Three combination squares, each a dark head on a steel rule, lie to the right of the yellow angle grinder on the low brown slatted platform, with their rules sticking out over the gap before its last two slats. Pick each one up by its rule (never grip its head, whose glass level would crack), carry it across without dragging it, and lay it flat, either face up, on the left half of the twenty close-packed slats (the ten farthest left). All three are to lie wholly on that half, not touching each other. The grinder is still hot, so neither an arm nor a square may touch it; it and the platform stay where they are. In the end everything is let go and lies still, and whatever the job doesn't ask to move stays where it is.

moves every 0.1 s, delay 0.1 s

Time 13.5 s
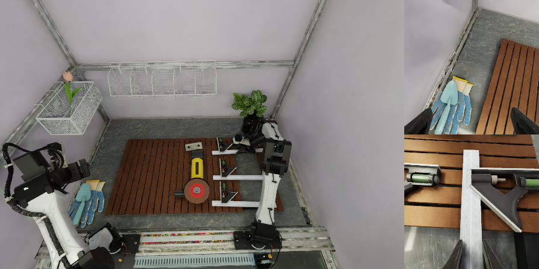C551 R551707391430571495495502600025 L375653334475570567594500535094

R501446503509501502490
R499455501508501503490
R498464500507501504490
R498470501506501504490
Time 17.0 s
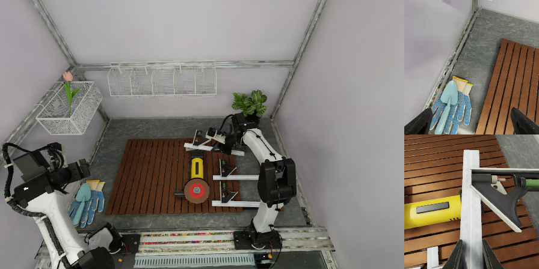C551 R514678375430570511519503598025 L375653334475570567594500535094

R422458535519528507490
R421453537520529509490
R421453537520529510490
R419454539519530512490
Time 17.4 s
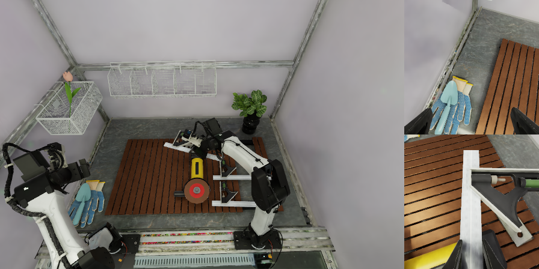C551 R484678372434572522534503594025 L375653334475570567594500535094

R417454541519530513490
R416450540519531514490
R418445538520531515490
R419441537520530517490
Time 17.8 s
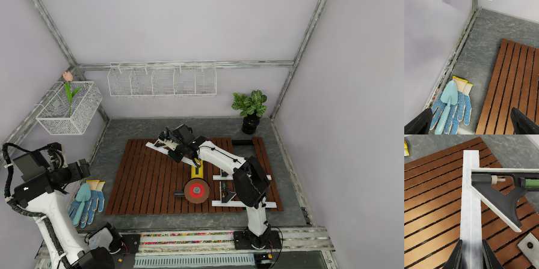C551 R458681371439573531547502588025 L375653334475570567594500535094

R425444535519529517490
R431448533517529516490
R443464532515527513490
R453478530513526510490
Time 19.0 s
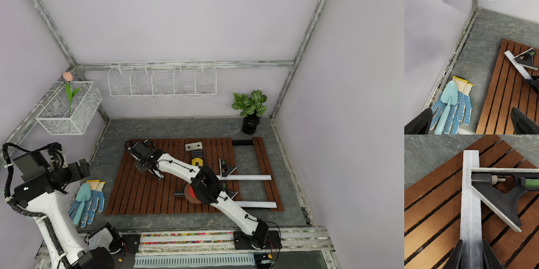C551 R422703373451576543567501574025 L375653334475570567594500535094

R489478532519512512490
R489474532519512512490
R492479526514510509490
R495486519510508506490
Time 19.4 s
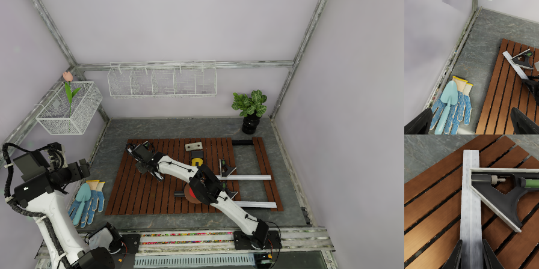C551 R421707374450574545567501574025 L375653334475570567594500535094

R497494513507506504490
R498501508504504502490
R499501509505504501490
R500500509505504501490
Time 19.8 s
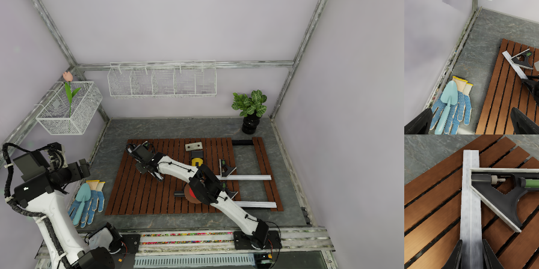C551 R421707374449574545567501574025 L375653334475570567594500535094

R500500509505505501490
R500500509505505501490
R500500509504505501490
R500500509504505501490
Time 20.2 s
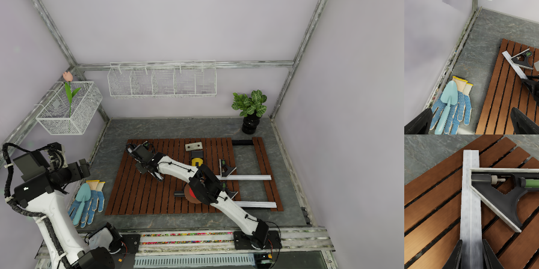C551 R421707374449573545567501574025 L375653334475570567594500535094

R500500509504505500490
R500500509504505500490
R500500508504504501490
R500499507503504500490
R501499505503503500490
R502498504502502499490
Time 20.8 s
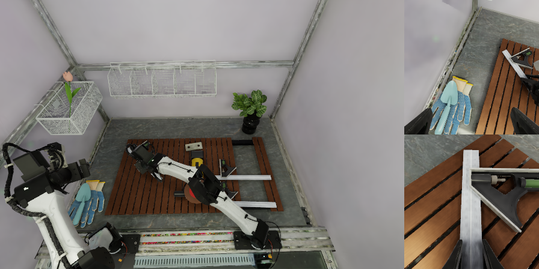C551 R420707375449572547568501573025 L375653334475570567594500535094

R502498504
R502498504
R502498504
R502498503
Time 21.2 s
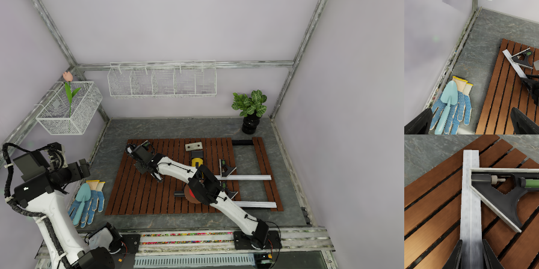C551 R420707375449572547569501572025 L375653334475570567594500535094

R502498503
R501498503
R501499502
hold
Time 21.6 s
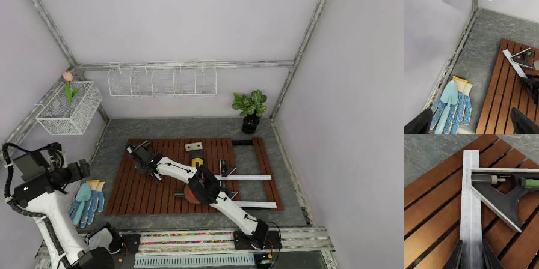C551 R420707375450572548570500572025 L375653334475570567594500535094

hold
hold
R500499500501500500514
R500499500501500500514
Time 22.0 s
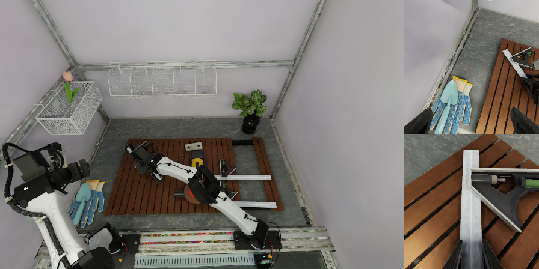C551 R420707375450572549569499572026 L375653334475570567594500535094

R499499499500500501510
R498500497498499502500
R497500496497499502500
R498501495497498502500
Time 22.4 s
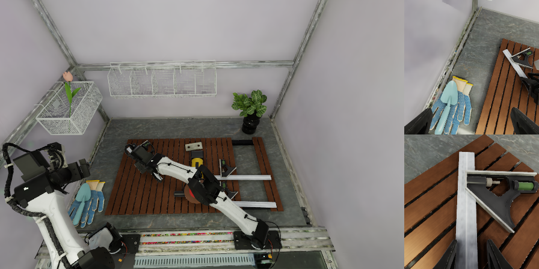C551 R421707376452571551570497571037 L375653334475570567594500535094

R500491494497498502500
R503482493
R512461488
R520440484
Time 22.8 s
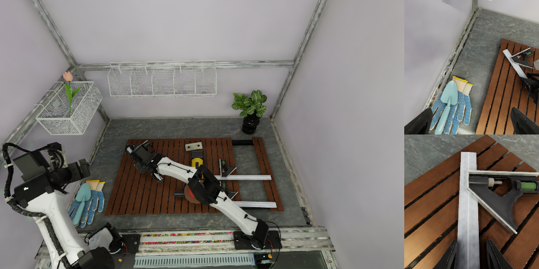C551 R421707375451571550569498572037 L375653334475570567594500535094

R534423481500497501500
R544412481501496502500
R560426480501492501500
R569444483502490500500
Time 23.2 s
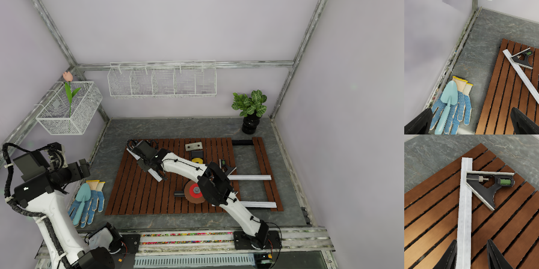C551 R431690370450573547568498574037 L375653334475570567594500535094

R577470483501487498500
R574481484502485499500
R571484483503483500506
R568482482504481502506
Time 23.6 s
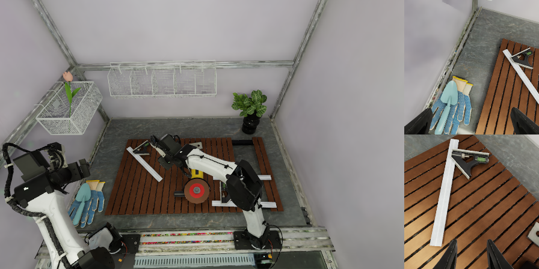C551 R455683366451576543563496578037 L375653334475570567594500535094

R567480482505480503505
R567480481505479502500
R567483480505479501500
R568487476503478500500
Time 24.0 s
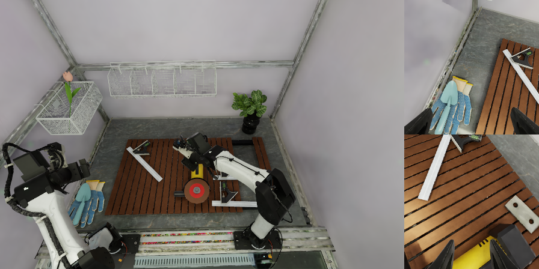C551 R481681362447576537552495585044 L375653334475570567594500535094

R570493472501478499500
R571496469500477498500
R570502467499476498505
R569508465499475498505
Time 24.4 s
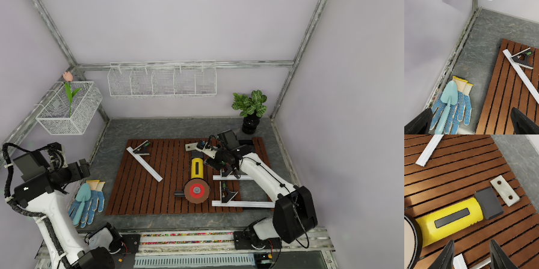C551 R509678360443575533540490591045 L375653334475570567594500535094

R566519465498474498500
R562527465498473499500
R551534469498473500500
R543540472498474501500
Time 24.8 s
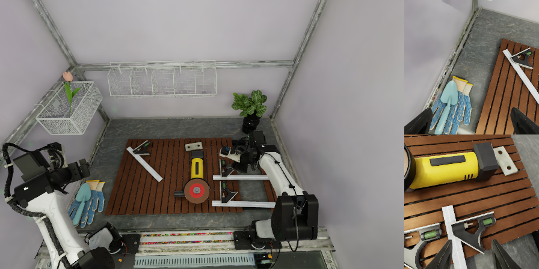C551 R535684357443578525526488596049 L375653334475570567594500535094

R531536476498477502500
R524529480500480503500
R514519483500484504500
R508513484499487505500
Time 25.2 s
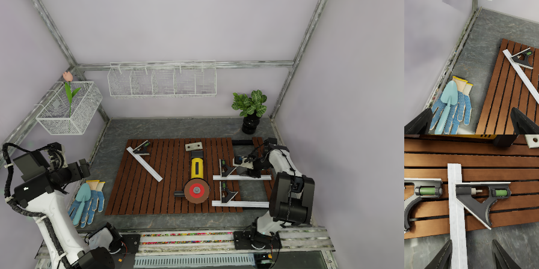C551 R549697354442580516509487599049 L375653334475570567594500535094

R500505485498491505500
R495499486497495505500
R492495487496497506500
R491495487495498506500
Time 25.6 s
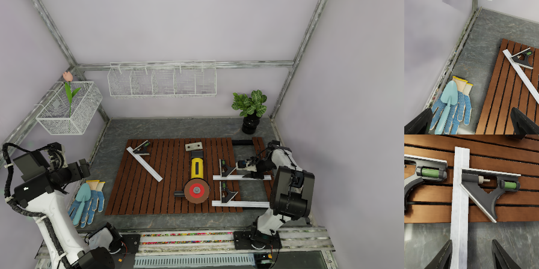C551 R552700353442580513500484599049 L375653334475570567594500535094

R491495487494499506500
R491495487494500506500
R492495488494500505500
R494496490495500504500
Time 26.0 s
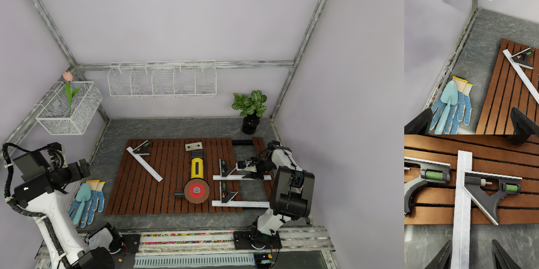C551 R552700352440579512499484599049 L375653334475570567594500535094

R496497493497500503500
R498498496
hold
hold
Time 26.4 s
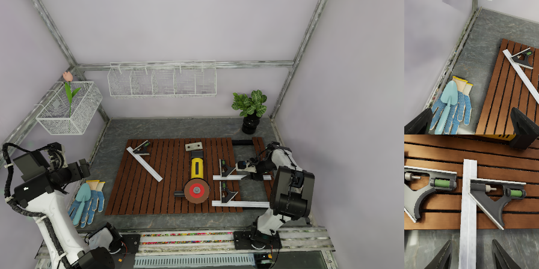C551 R550699350437577509500488599049 L375653334475570567594500535094

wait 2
R501507501497500500500
R500513501495501501500
R500513501495501501500
R500514501495501501500
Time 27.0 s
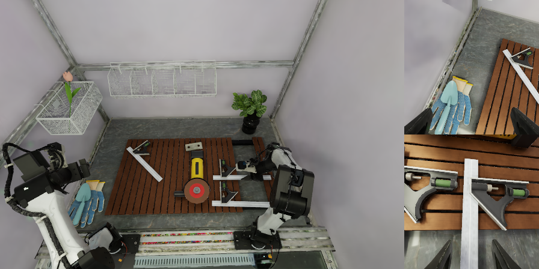C551 R550701350436577507500491600049 L375653334475570567594500535094

R500513502495501501500
R500514503495501501500
R501512503496501500500
R501510504497501500500
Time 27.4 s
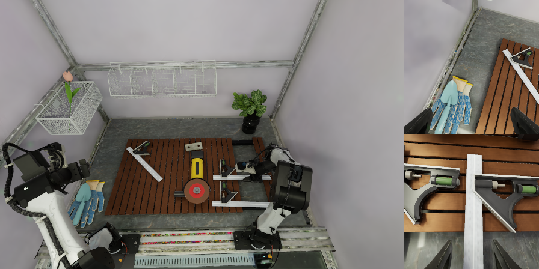C551 R550704349435576503500497600049 L375653334475570567594500535094

R501510504497501500500
R501512504496501500500
R501510504496501500500
R501507505
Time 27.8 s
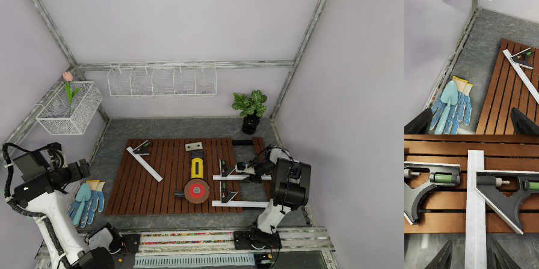C551 R550707349434575500500501600049 L375653334475570567594500535094

R501504505
R501502506
R501502506
R502502506
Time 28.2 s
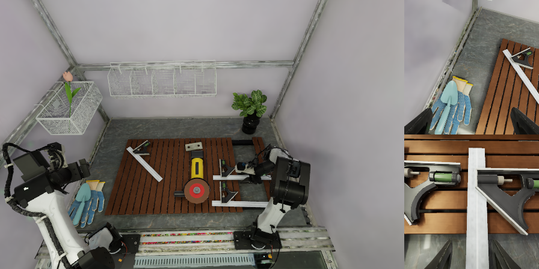C551 R550708349434575499501502600049 L375653334475570567594500535094

R502502506
R502501504
R501501502
hold
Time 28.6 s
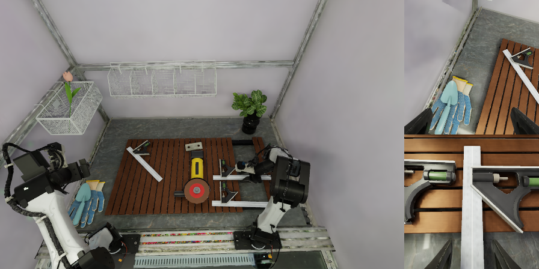C551 R550708350434575500502502600049 L375653334475570567594500535094

hold
hold
R501500500500499500465
R501500499500499500465
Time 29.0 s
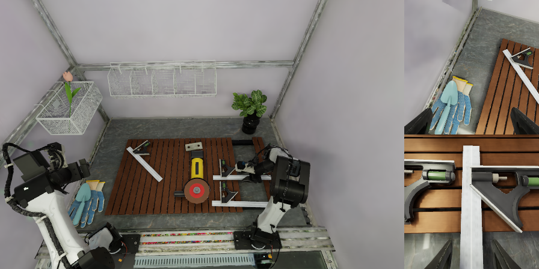C551 R550708351434575500502502600041 L375653334475570567594500535094

R500500499500499500481
R500500498500499500490
R500500498500499500490
R500500499500500500490
R498494500502500501490
R496488502505500502490
R498473501504500501490
R499459500503500501490
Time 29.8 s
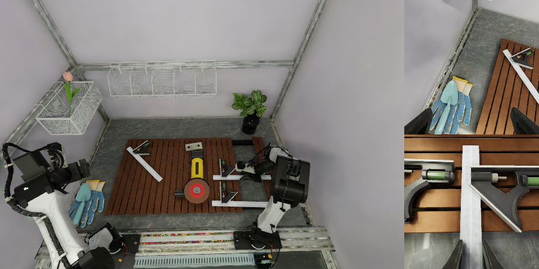C551 R550708351434575500502502600025 L375653334475570567594500535094

R501451500501500501490
R499449499500500502490
R496463496499500504490
R495475493499500504490
